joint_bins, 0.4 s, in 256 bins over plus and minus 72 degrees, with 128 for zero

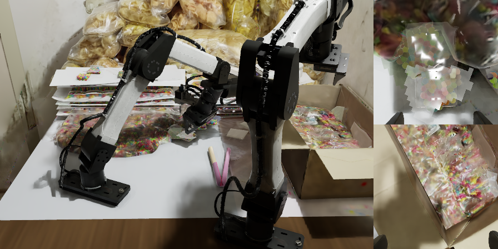R joints -13 76 98 -83 -5 -11, 275 -277 319, 48 -2 -88, -2 -100 2, 94. L joints -32 127 99 -70 -24 -110, 368 84 51, 10 41 -90, 97 -23 0, 63. Camera -629 -319 642, 81 35 -48, 40 -92 0

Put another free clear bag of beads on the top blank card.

128 128 128 128 128 128 255 128 128 128 129 128 128 175
